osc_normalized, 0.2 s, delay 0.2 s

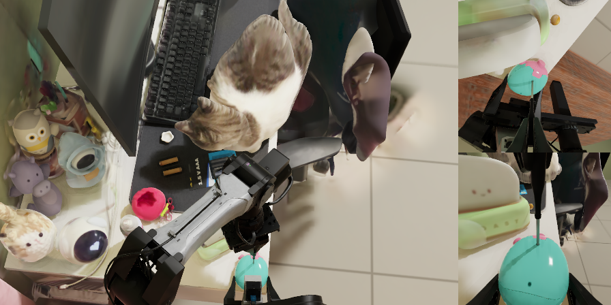R 158 -51 13, 95 -11 -30, -12 -99 0, 68. L 203 -56 112, -26 -8 -96, 26 -97 1, 7. Camera -115 27 1219, 43 -5 -90, -11 -99 0

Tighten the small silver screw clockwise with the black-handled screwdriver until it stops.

[0.000, 0.000, 0.000, 0.000, 0.000, 0.000, -0.33, 0.007, -0.012, 0.000, 0.008, 0.002, -0.386, 1.00]
